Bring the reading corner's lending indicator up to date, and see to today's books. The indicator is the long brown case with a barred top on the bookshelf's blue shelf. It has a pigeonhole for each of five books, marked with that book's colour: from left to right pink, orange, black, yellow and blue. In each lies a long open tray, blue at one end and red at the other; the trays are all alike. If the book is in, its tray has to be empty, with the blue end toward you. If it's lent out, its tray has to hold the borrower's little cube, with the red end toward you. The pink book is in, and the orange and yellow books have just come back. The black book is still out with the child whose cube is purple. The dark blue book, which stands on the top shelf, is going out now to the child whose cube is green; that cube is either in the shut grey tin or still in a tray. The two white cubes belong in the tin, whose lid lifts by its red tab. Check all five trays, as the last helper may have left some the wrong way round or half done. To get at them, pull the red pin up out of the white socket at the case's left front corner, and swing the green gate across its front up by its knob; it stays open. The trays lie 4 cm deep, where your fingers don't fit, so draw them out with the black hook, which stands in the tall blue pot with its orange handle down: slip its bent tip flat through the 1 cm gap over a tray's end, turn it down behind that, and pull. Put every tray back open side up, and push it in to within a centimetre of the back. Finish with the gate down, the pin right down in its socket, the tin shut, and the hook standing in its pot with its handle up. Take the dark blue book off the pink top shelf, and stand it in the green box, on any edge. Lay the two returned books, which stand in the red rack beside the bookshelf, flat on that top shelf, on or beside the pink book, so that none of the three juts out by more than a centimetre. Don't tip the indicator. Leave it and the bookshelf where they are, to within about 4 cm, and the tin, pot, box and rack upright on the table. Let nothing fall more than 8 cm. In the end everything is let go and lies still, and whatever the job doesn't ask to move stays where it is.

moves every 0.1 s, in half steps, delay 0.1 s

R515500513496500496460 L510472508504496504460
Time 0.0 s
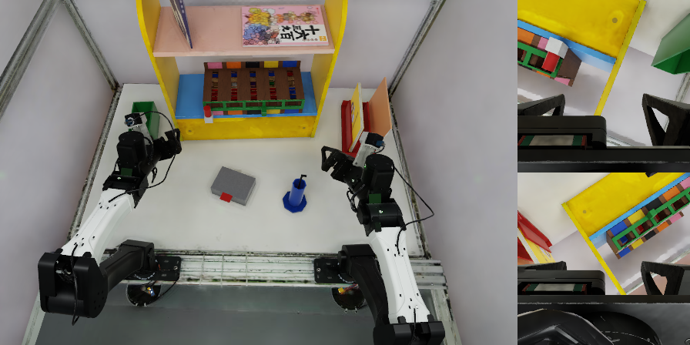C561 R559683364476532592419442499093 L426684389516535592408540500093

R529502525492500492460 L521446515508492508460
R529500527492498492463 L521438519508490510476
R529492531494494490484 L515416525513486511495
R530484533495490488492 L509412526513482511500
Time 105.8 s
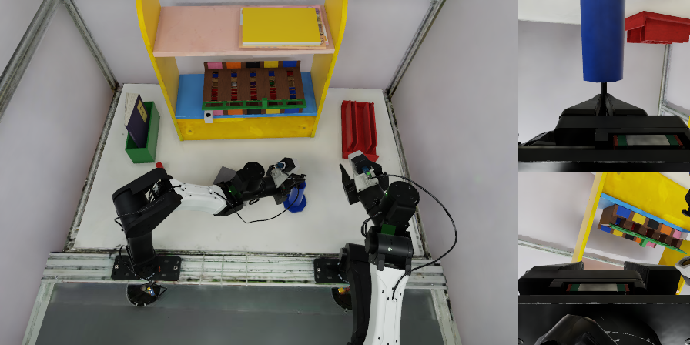C561 R564667350472513595410531469050 L532696358594517530469503595006

R476486497538484458500 L498472500500500500495
R476486497538484458500 L498442500500500500495
R484484497531488469500 L498442498500500500504
R484486497529488471500 L496414498
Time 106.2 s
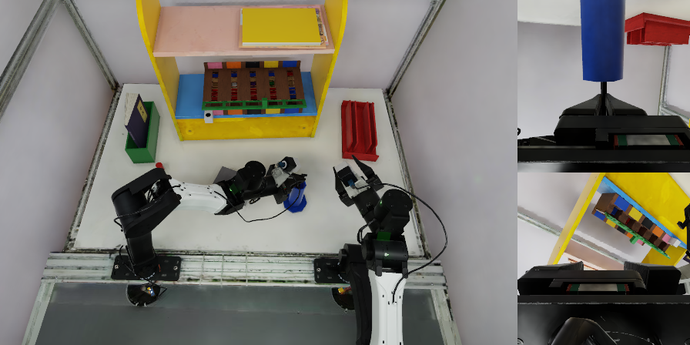C561 R560667349465505593420549467050 L532696358593519530469503595006

R480488495531488469500 L494398496
R480492495525488473500 L494412498
R478492495525486473500 L492406496
R482490495525488473500 L490408496
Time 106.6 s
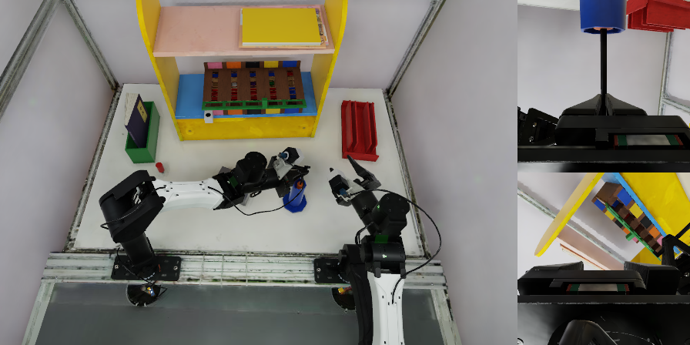C561 R557667349459500591431565469050 L533683358594517530469502595006

R478492493525486475500 L490408494
R476494491527484475500 L488396495
R474492491527484473500 L488392493
R474494491527484473500 L486392493
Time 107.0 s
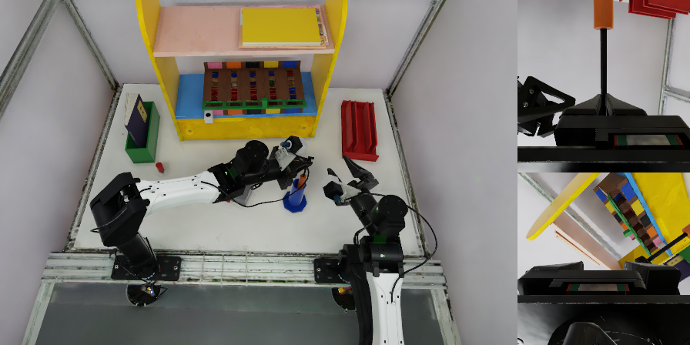C561 R555666349454496589440575472050 L534670358594517530469502595006

R480492493521488479500 L488418491
R480494493521486479500 L478416495498500498500
R478494491523486475500 L470414501494500496500
R476498491523484475500 L466410504492498494500
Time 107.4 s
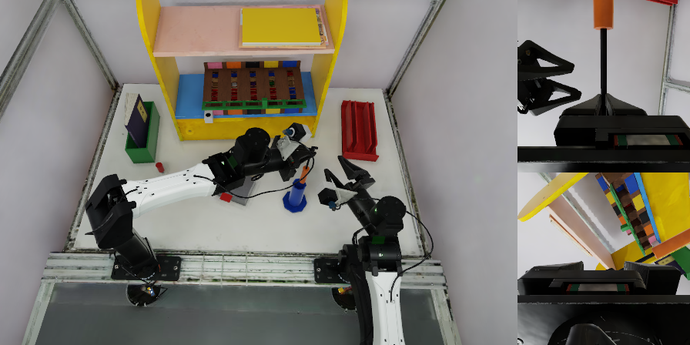C561 R552666349449494586449583475050 L534660358594517530469503595006

R474500491525484473500 L445430521485494487500
R472500491527482471500 L425462529477494483500
R474498491525484473500 L429488529475494483500
R472500491527482471500 L429508527469494481500
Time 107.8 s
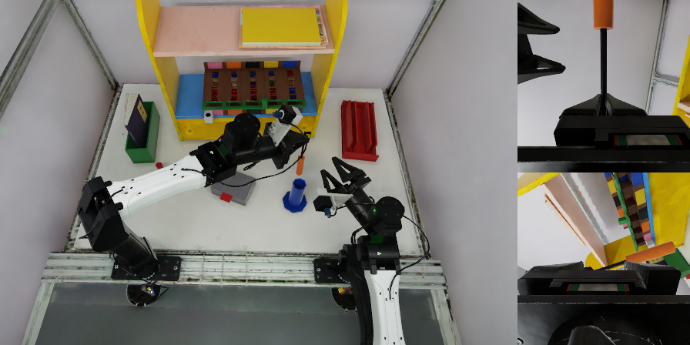C561 R549666348443493582462590481050 L528651363593516534465510593006

R470502493528480467500 L437508523465494476500
R466508494530478463500 L433502523463494470500
R464508494532478460500 L433488523462490464500
R464508492534478458500 L441480517462490462500
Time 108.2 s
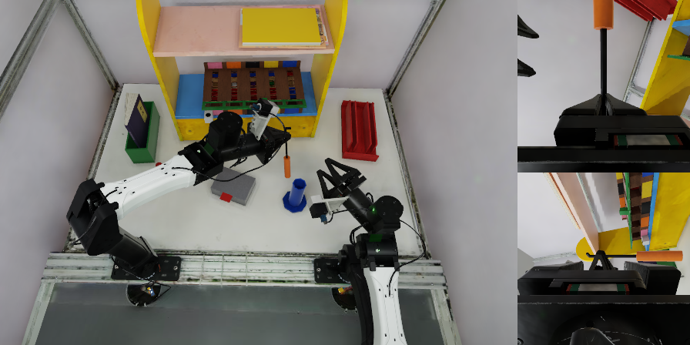C561 R545666347435492576477597490050 L517658371591517538458529586006

R463506490534476458500 L447476512462490460500
R464508492534478458500 L452476510462490462500
R463510490534476458500 L452480510462490462500
R456504498530480465500 L454482508462490464500
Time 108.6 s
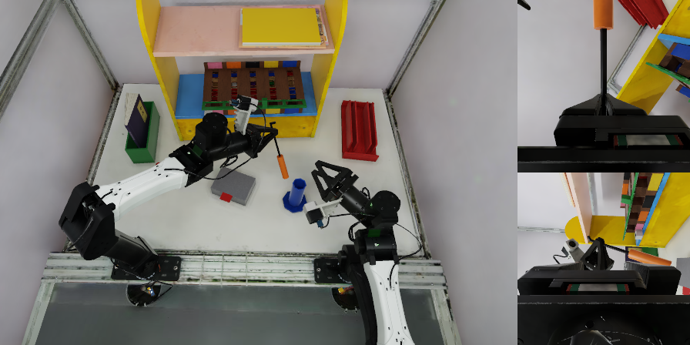C561 R539667346425496566499600505050 L508661377589512545456555571006

R452500510527484471500 L454484506462490464500
R459494514519490481500 L456482506462488464500
R477484519518500489500 L458484506462488464500
R491474518516506495500 L456484508460486464500
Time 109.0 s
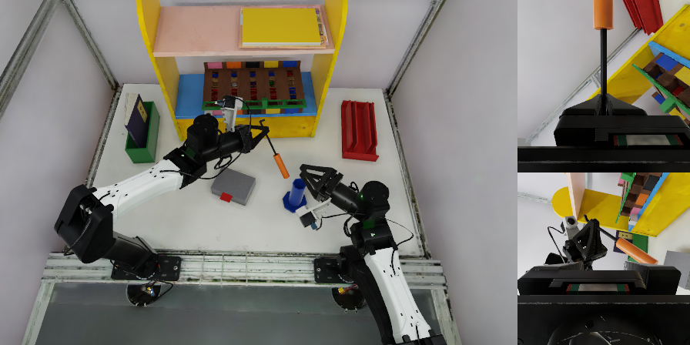C561 R531670347418502556511599512050 L502664380586510549460573555006

R493470514514506499500 L454486510460486466500
R495474512512504499500 L453488512460484466500
R496476510510504500500 L454490510460484466500
R498478506508504500500 L454492510460484466500
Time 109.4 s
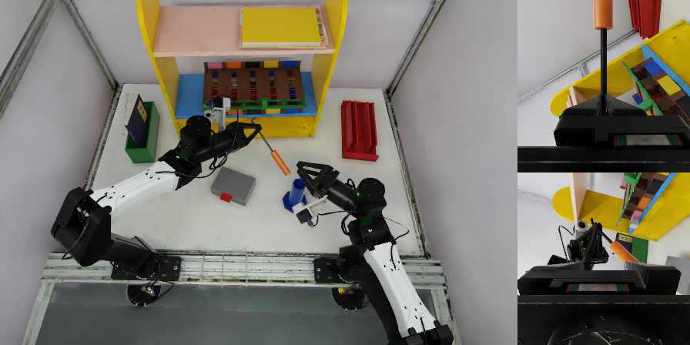C561 R529669349418502557513598515050 L495666383583510555469589532006

R496478504508502502500 L457492512462484468500
R498478502508502502500 L464490508473488475500
R500480502508502502500 L468488505477488477500
R500482502506502502500 L470490503479490481500
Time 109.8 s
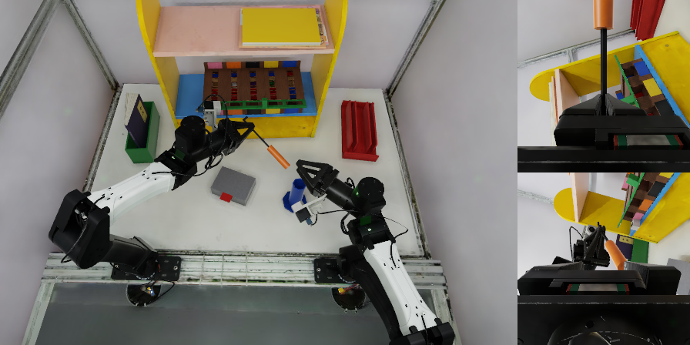C561 R529669349419501558513598517050 L491669386580511559478597512006

R500484502 L468492503479490481500
R500486502 L470492503483490485500
R500486502 L470496501483490487500
R500488502 L470498501483490487500
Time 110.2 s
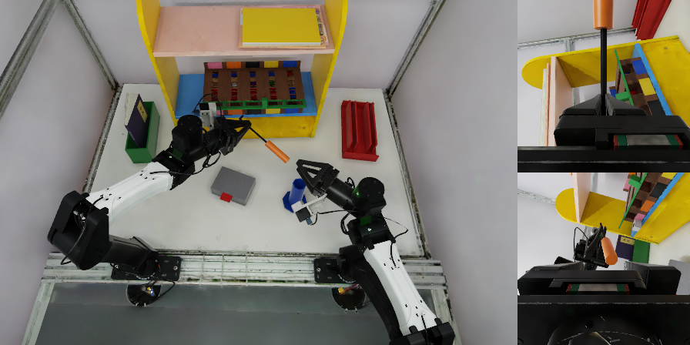C561 R529668349419501558513598518050 L488669387578511562486599501006

R500488502 L468502501481490487500
R500488502 L474502499486492491500
R500488502 L480502497490496494500
R500488502 L484500495496498496500
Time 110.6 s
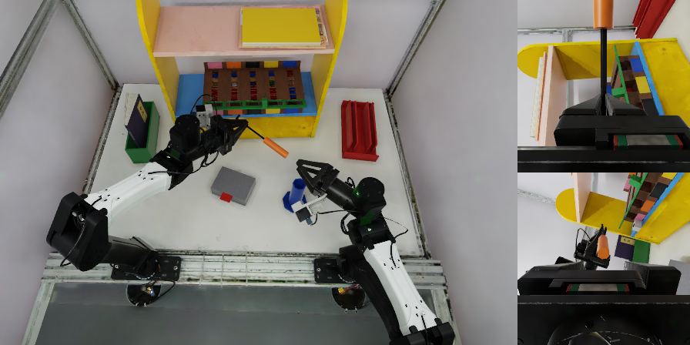C561 R529668349419500558513598518050 L486670388576511564491599493006

R500488500 L484498495
R498490500 L486496493
R500492500 L486496493
R500494500 L486496493
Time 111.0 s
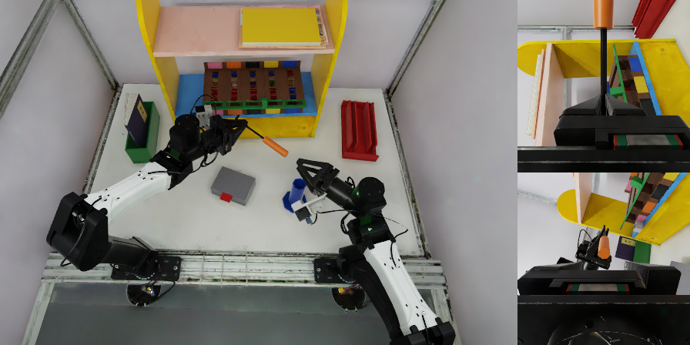C561 R529667349419500558513597518050 L486670388576512564492599491006

R500496500 L488496493
R500496500 L486496493
R500496500 L488496493
R500496500 L488496493
R500496500 L488496493
R500496500 L488496493
R500496500 L488496493
R500496500 L490494492
L492494494
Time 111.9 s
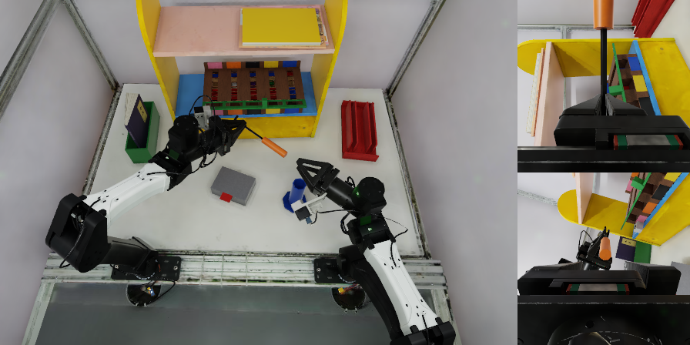C561 R529667350419500559513597519050 L485670388576512564492599491006

L496496498
hold
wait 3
R484498511
R471498523
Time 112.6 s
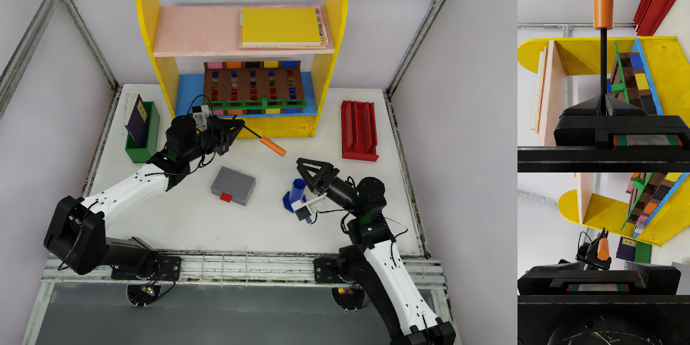C561 R529667350419499559513597519050 L484669388575511565493599491006

R456498536
R456494544504506500500
R472486535508508500500
R479478531510508502500
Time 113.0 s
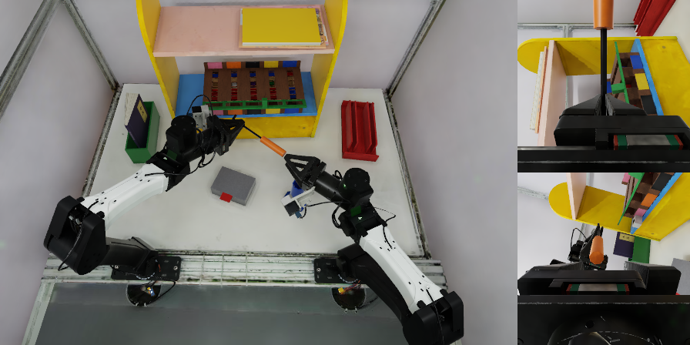C561 R522669354417503556514598515050 L484669388575511565493599491006

R485476529510508504500
R481480525508504504500
R483486521506504504500
R487488515506504502500
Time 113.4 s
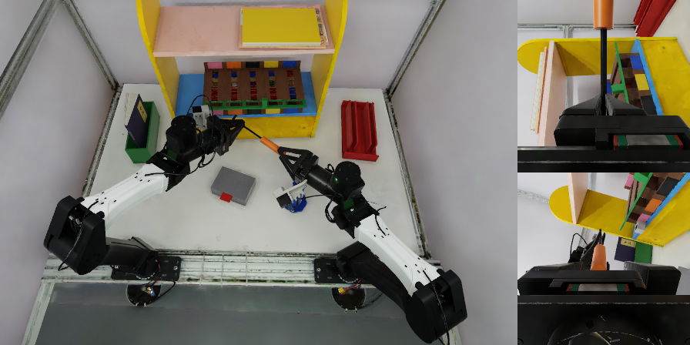C561 R517668359419502558514598517050 L484669387576511565493599491006

R488486511506502502500
R488482511506502504500
R489484513506502502500
R488490511
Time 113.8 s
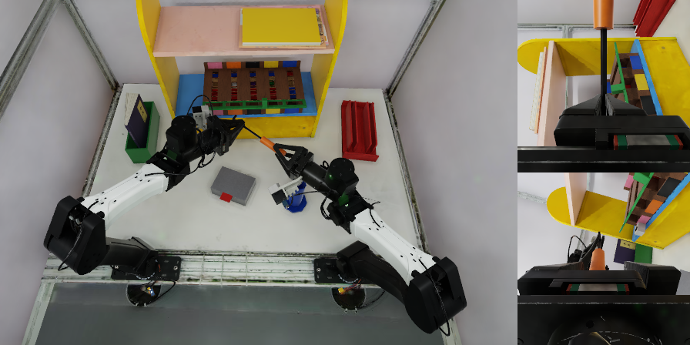C561 R515668361419502559515598517050 L484670387576511565493599491006

R492490508
R496490504
R500490500
R500492498
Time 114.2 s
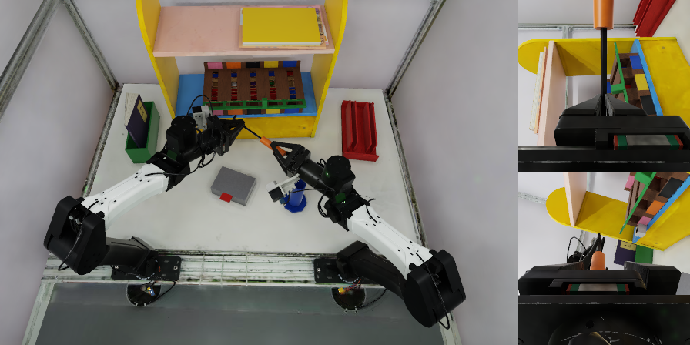C561 R513668363419502559515597517050 L484670387576511565493599491006

R500492498
R500492498
R500494498
R500494498
R500494498
R500494498
R500494498
R500496498
R500496498
R502496498
R502496500
R500496498
R500496498
R502496500
R502496498502500502460 L500500500500500500490
R502496498502500502460
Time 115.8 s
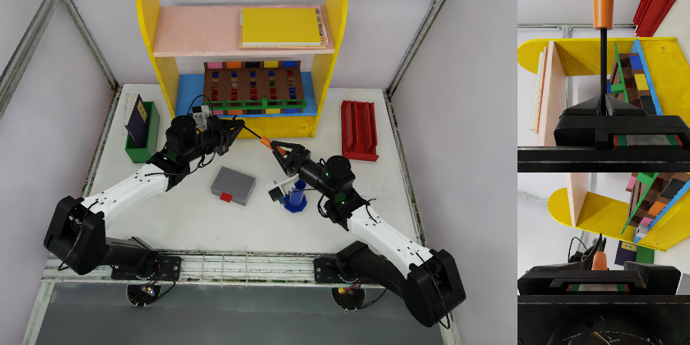C561 R513667363419501559515597518041 L484670387576511565493599491006

R502496500502500502468
R502502500500500500482
R502500500500500500482
R502500500500500500482
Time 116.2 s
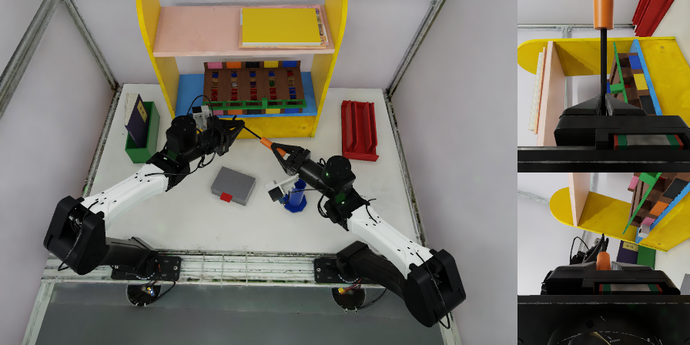C561 R513667363419500559514597519018 L484670387576512565492599491006

L500498500500500500530
L500498500500500500530
L502498500500500500522
hold
hold
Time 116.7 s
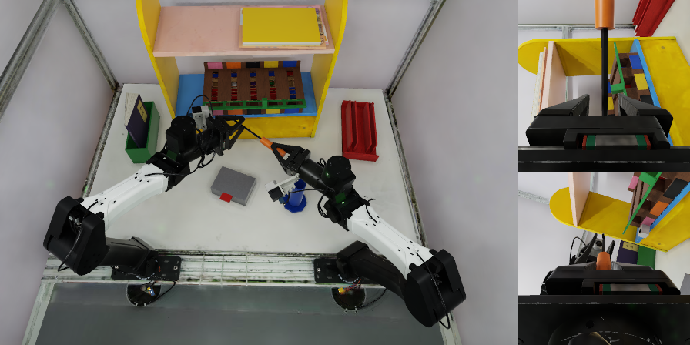C561 R513667363419500559514597519018 L484670387576511565492599491035

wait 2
L481498485
L463494470
L438496455498496500500
L428502451496496502500
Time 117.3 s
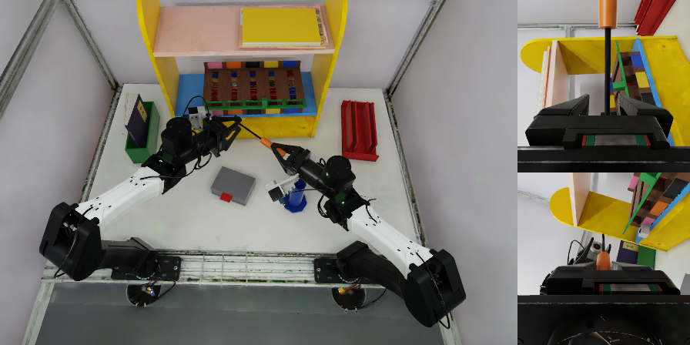C561 R513667363419500559514597519018 L480668385575510565494600493035

L442514463494496504500
R504518494496504502490 L441530475490490504500
R505536486492506506490 L433542485488486507500
R509550484488508509490 L425546489488480507500
